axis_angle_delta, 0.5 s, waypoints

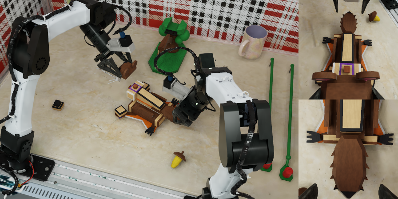R 265 -146 97, 14 40 -91, 95 -31 1, 79. L 343 73 159, -24 -70 -67, -96 28 4, 63. Camera -397 -216 952, 62 17 -77, 27 -96 0

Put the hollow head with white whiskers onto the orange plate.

right position: 0.0 0.0 0.0; rotation: 0.08 -0.14 0.99 0.1; gripper: 7.9
left position: -0.6 -1.7 0.0; rotation: -0.88 -0.13 -0.46 5.8; gripper: 2.3
